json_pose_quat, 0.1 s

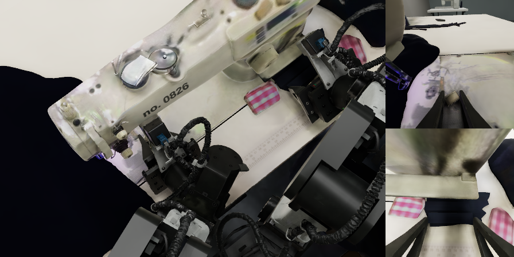R 177 -392 23, 67 -1 -74, 3 -100 3, 78. L 267 -103 15, 92 -4 -39, -5 -100 -1, 27. Camera 29 -13 1005, 20 -15 -97, -61 -79 0
{"right": {"position": [0.177, -0.392, 0.023], "rotation": [0.011, 0.933, 0.020, 0.358], "gripper": 0.078}, "left": {"position": [0.267, -0.103, 0.015], "rotation": [0.008, 0.834, -0.025, 0.551], "gripper": 0.027}}

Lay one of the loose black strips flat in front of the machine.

{"right": {"position": [0.176, -0.394, 0.038], "rotation": [0.035, 0.931, 0.029, 0.362], "gripper": 0.066}, "left": {"position": [0.267, -0.103, 0.014], "rotation": [0.008, 0.835, -0.024, 0.550], "gripper": 0.008}}
